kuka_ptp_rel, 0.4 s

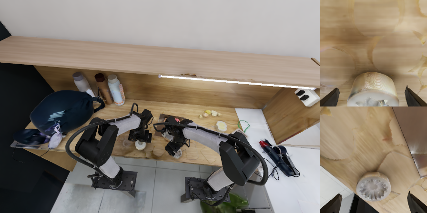R joints 42 92 56 -53 0 -10, 197 -65 55, 2 2 -100, 80 -61 0, 92. L joints -23 92 51 -50 0 -22, 228 151 31, -1 1 -100, -1 -100 -1, 91. Camera -111 24 802, 64 3 -77, 9 -100 3

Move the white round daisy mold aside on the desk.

R: PTP_REL {A1 0.20, A2 2.19, A3 -2.53, A4 4.40, A5 0.30, A6 0.17}
L: GRIP(91.4)
